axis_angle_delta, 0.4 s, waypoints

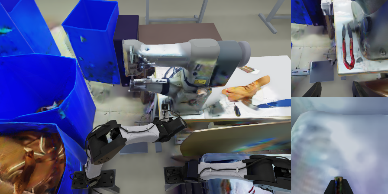R -81 -720 -59, 12 -60 -79, -99 -11 -6, 11. L 277 -135 82, 77 -7 -63, -10 -100 -1, 44. Camera -121 -22 891, 56 -3 -83, -5 -100 0

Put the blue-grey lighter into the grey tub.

right position: 0.2 0.0 -0.1; rotation: -0.27 -0.55 0.80 1.1; gripper: 0.0
left position: 0.0 0.0 0.0; rotation: -0.17 0.91 0.38 0.4; gripper: 4.4
